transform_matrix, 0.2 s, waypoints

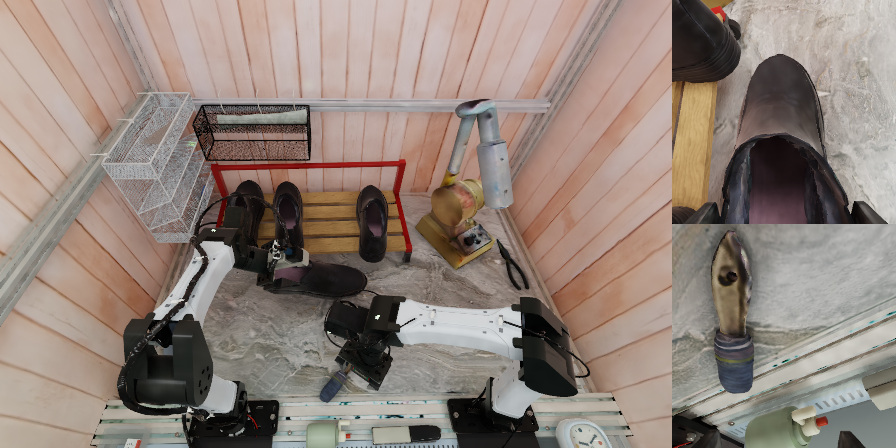R 69 17 94, -21 16 -96, -57 -82 -1, 60. L 293 164 190, 14 -75 -64, -97 3 -25, 68. Camera -120 78 871, 64 -2 -77, -1 -100 1
right matrix: 0.796 -0.567 -0.212 0.069 -0.544 -0.823 0.161 0.017 -0.266 -0.013 -0.964 0.094; gripper: 0.060
left matrix: -0.203 -0.968 0.144 0.293 -0.660 0.027 -0.751 0.164 0.723 -0.248 -0.645 0.190; gripper: 0.068

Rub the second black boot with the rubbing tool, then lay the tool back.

right matrix: 0.754 -0.616 -0.226 0.081 -0.582 -0.787 0.203 0.049 -0.303 -0.022 -0.953 0.088
left matrix: -0.092 -0.995 0.037 0.268 -0.601 0.026 -0.799 0.158 0.794 -0.096 -0.600 0.171; gripper: 0.028
